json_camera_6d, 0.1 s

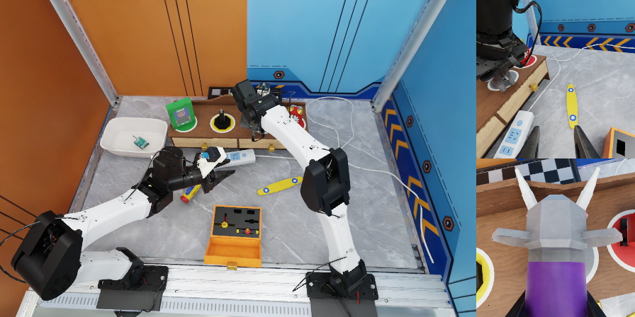R 71 -126 949, 14 -5 99, 97 21 -13, 47. L -27 25 815, 88 -21 43, 39 84 -38, 34. Camera 905, -2 -54 -84
{"right": {"position": [0.071, -0.126, 0.949], "rotation": [0.199, -0.977, -0.076, 0.969, 0.208, -0.131], "gripper": 0.047}, "left": {"position": [-0.027, 0.025, 0.815], "rotation": [0.283, -0.504, -0.816, 0.391, 0.837, -0.382], "gripper": 0.034}}

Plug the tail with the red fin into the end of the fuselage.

{"right": {"position": [0.082, -0.136, 0.945], "rotation": [0.199, -0.970, -0.137, 0.960, 0.221, -0.174], "gripper": 0.000}, "left": {"position": [-0.027, 0.025, 0.815], "rotation": [0.283, -0.505, -0.816, 0.392, 0.837, -0.382], "gripper": 0.034}}
